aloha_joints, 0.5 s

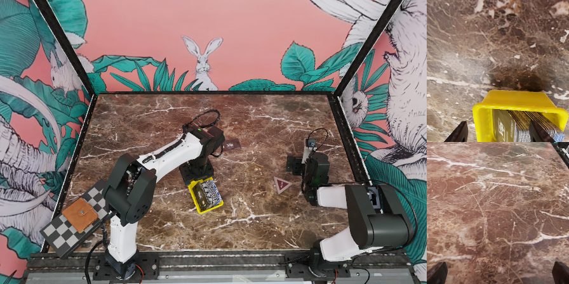R joints 1 91 23 38 9 -3, 379 -325 49, 86 -14 -50, -9 -99 11, 95. L joints -39 114 89 -71 -3 -61, 274 91 66, -6 11 -99, 37 -92 -12, 57. Camera -93 42 893, 54 -2 -84, -1 -100 1
[-0.684, 1.985, 1.546, -1.245, -0.046, -1.070, 0.60, 0.021, 1.580, 0.394, 0.666, 0.149, -0.045, 1.00]

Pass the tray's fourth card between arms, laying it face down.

[-0.686, 1.991, 1.526, -1.241, -0.069, -1.075, 0.59, 0.021, 1.580, 0.394, 0.666, 0.149, -0.045, 1.00]
